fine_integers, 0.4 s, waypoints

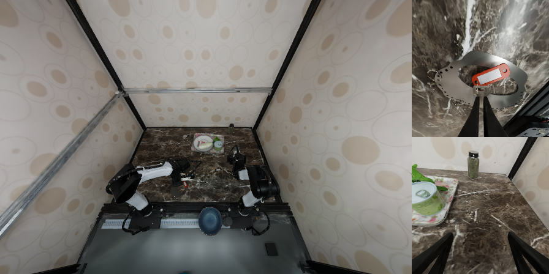R 375 -310 73, 87 -17 -46, -12 -98 13, 95. L 168 131 32, -3 3 -100, -98 -18 2, 6. Camera -127 -60 903, 64 -1 -77, 0 -100 0
37473,-30978,7306,25412,-544,15319,9477,16809,13063,3224,-24048,20104,703,592

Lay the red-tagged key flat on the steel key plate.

37478,-30986,7318,25405,-548,15322,9480,16858,12590,3172,-23707,20533,346,148
